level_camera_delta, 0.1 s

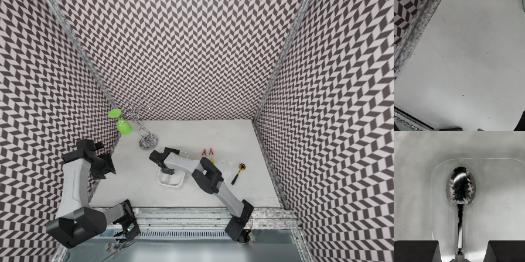R -193 858 361, -2 94 35, 98 9 -19, 11. L -476 704 288, -14 95 26, 87 0 50, 49. Camera 881, -1 77 64, 100 2 0

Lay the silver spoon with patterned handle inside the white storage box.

R500502500500499499489 L500500500500500500499
